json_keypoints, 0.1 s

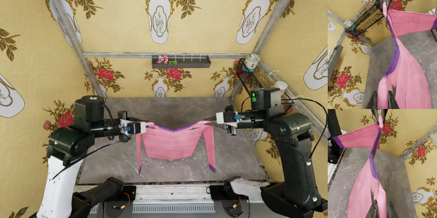R 162 -115 462, 21 90 -39, 88 0 48, 11. L 155 120 462, 35 -85 -38, -78 -4 -62, 12. Camera -122 50 877, 64 0 -77, -1 -100 0
{"right": {"points": [137.1, -223.0, 508.1, 148.2, -115.2, 454.1, 175.8, -115.1, 469.3]}, "left": {"points": [113.0, 222.5, 508.0, 142.9, 119.3, 452.2, 167.7, 120.8, 471.9]}}

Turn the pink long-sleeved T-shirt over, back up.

{"right": {"points": [137.1, -223.6, 509.0, 154.2, -115.9, 457.9, 171.7, -115.9, 467.6]}, "left": {"points": [112.5, 222.5, 509.0, 147.9, 119.7, 457.2, 163.4, 120.7, 469.8]}}
